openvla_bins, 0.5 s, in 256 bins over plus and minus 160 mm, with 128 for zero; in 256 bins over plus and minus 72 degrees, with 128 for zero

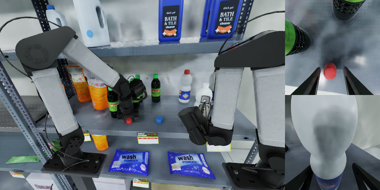R 284 82 572, 49 -35 80, 87 15 -47, 91. L -67 122 646, 3 63 78, 100 -9 3, 56. Camera 420, -5 -89 -45

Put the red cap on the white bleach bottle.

128 128 129 128 128 128 254 128 128 128 128 128 128 154
